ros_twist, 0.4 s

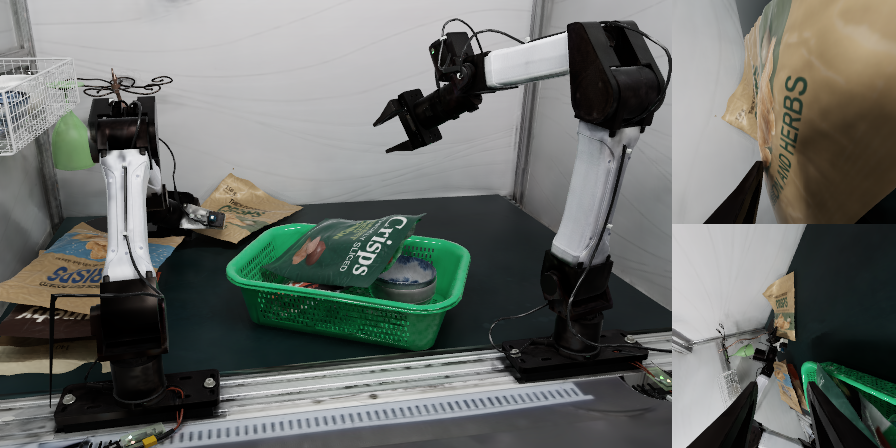R 398 -118 262, 60 60 -52, -38 -36 -85, 48. L 597 261 37, 73 -45 -51, -45 23 -86, 44. Camera -674 168 507, 92 -16 -36, -17 -98 0

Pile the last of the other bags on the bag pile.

right_twist: {linear: {x: 0.000, y: 0.000, z: 0.000}, angular: {x: 0.00, y: 0.00, z: 0.00}}
right_gripper: {position: 0.048}
left_twist: {linear: {x: 0.006, y: -0.003, z: 0.061}, angular: {x: -0.11, y: -0.19, z: 0.01}}
left_gripper: {position: 0.034}
